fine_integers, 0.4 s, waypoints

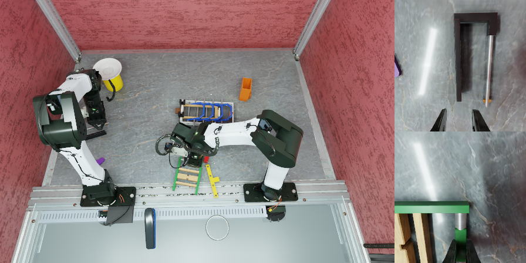R 136 -7 19, 4 18 -98, 98 -21 0, 12. L 282 370 63, -19 15 -97, 95 29 -14, 28. Camera -195 -17 917, 46 -2 -89, -3 -100 0
13606,-728,1889,-23428,-19003,-2139,1167,28197,36957,6329,-17389,-23158,-105,2800

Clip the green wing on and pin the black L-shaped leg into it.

13339,-1257,4360,-23583,-19105,-1768,0,28189,36932,6324,-17408,-23162,-84,2896
